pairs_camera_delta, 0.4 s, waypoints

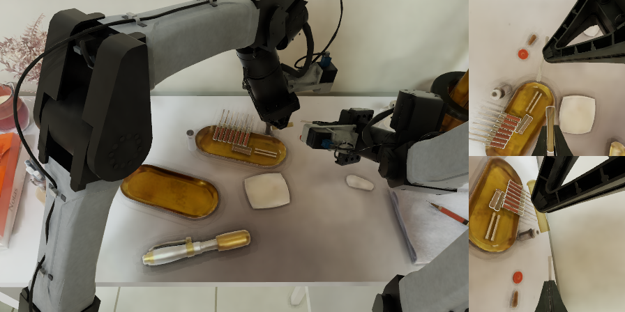R 168 -63 648, -62 -35 71, 14 -93 -33, 2. L 89 -64 619, 32 54 78, 27 74 -62, 8. Camera 573, 0 -62 -78

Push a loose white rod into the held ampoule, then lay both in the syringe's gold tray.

R: position x=+2 y=+0 z=-12 rotation rx=+8.1 ry=-2.8 rz=-3.7 grip=-2 | L: position x=+6 y=+0 z=+1 rotation rx=+0.3 ry=-0.4 rz=+0.3 grip=-5
